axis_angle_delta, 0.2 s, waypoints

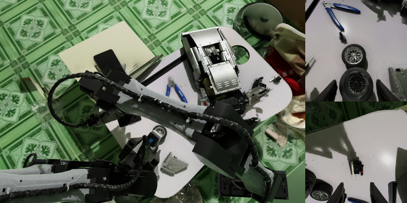R 197 94 53, 0 -1 -100, 92 40 -1, 41. L 97 25 39, 56 -42 -71, -61 -80 -1, 63. Camera 59 -3 728, 26 4 -97, 4 -100 -2

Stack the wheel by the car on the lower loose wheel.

right position: 0.0 0.2 -2.7; rotation: 0.19 -0.09 0.98 1.5; gripper: 4.1
left position: -0.1 0.0 0.3; rotation: -0.20 0.98 0.03 0.5; gripper: 6.4
